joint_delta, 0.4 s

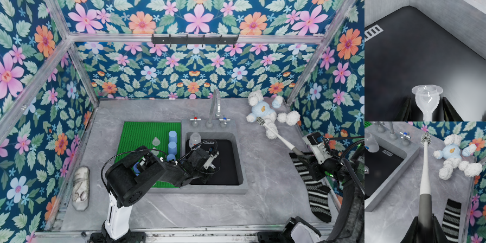R joints -42 50 53 -58 -42 -59, 231 -354 239, 74 23 -64, 44 -88 20, 19. L joints -50 111 50 18 2 -5, 292 -50 24, 43 -58 -69, -74 -67 10, 41. Camera -116 86 856, 63 -2 -77, -1 -100 1

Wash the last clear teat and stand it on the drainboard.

R500500500500500500481 L500504512492500499501
